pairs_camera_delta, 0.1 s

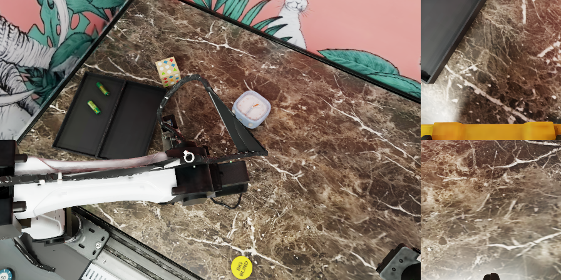R 351 211 529, 27 -9 96, 83 53 -18, 0. L -74 53 653, -21 -15 97, 95 -28 16, 87. Camera 753, 0 -33 -94

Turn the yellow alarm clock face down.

R: position x=+0 y=+0 z=+0 rotation rx=-0.1 ry=+0.1 rz=+0.0 | L: position x=+3 y=-5 z=-9 rotation rx=-10.6 ry=+5.8 rz=-1.9 grip=-41
